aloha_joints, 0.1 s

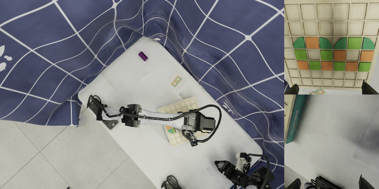R joints -17 97 81 -87 -23 -28, 261 -319 150, -9 44 -90, 13 -89 -44, 73. L joints -50 130 135 -92 2 66, 283 -34 165, 3 -6 -100, -90 43 -5, 78. Camera 130 115 1234, 9 10 -99, 72 -69 0
[-0.874, 2.267, 2.355, -1.602, 0.027, 1.144, 0.85, -0.294, 1.701, 1.407, -1.510, -0.398, -0.492, 0.80]

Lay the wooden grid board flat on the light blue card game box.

[-0.869, 2.262, 2.335, -1.590, 0.029, 1.146, 0.85, -0.294, 1.701, 1.407, -1.510, -0.398, -0.492, 0.80]
